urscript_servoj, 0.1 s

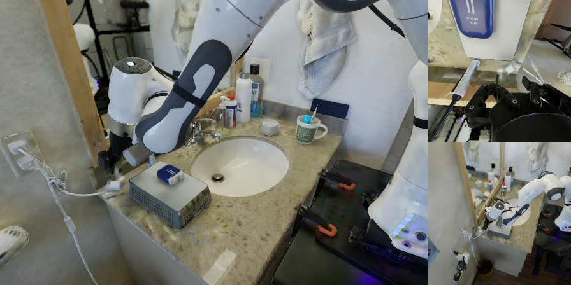R joints 36 43 -11 -99 -12 165 32, 691 326 107, 44 4 -90, -12 99 -2, 68. Camera 116 584 516, 54 -67 -51, -78 -63 -1
servoj([0.6263, 0.7535, -0.1935, -1.7332, -0.2101, 2.8802, 0.5626])
rq_move(57)

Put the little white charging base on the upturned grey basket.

servoj([0.5699, 0.8486, -0.1354, -1.6168, -0.1820, 2.8564, 0.5085])
rq_move(56)
